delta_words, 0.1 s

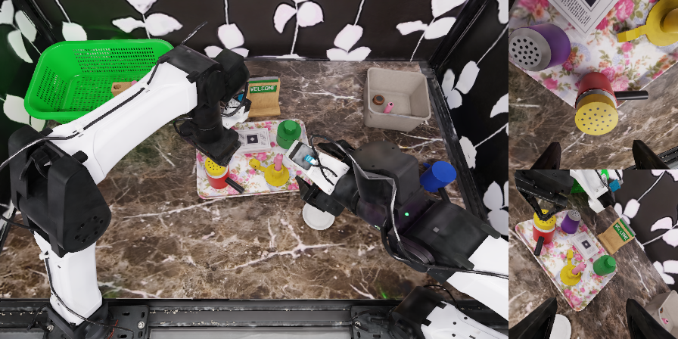R 112 500 265, -44 55 71, 56 -45 70, 65. L -83 587 335, 0 100 0, 78 0 -63, 65. Camera 719, 1 89 45, 100 -1 0

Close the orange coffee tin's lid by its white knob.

R right 0 tipaway 0 open 1 L left 18 up 8 away 4 ccw 3 close 23
